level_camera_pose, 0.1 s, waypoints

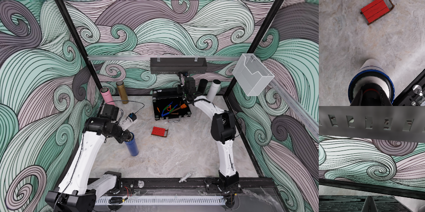R 163 634 758, -15 34 93, 99 1 15, 0. L -176 632 336, 30 91 30, 70 0 -71, 22. Camera 876, 0 76 65, 100 1 0
R541658440485534593599501515000 L456658334530591530570500429022

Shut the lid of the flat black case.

R542671428488542590599498514000 L456658334530590530570500429015
